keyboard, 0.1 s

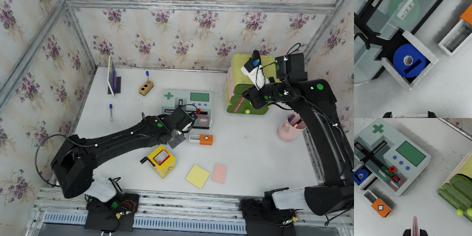R 246 567 471, -39 73 56, 80 -3 60, 6. L -4 756 420, 17 84 51, 61 31 -73, 30. Camera 885, 0 84 54, 100 -1 0

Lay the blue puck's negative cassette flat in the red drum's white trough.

R> x6 L> a2 r2 s4 k1 e3 j2 x30
